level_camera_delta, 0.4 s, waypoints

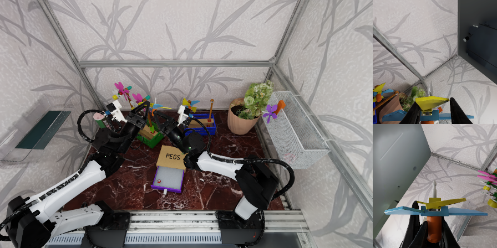R -121 454 434, -68 -51 53, -23 83 51, 17. L -155 420 448, 47 -38 80, 24 -81 -53, 34. Camera 878, 0 76 65, 100 0 0

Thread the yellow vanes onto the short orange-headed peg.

R500500500500499500483 L499506490500499500466
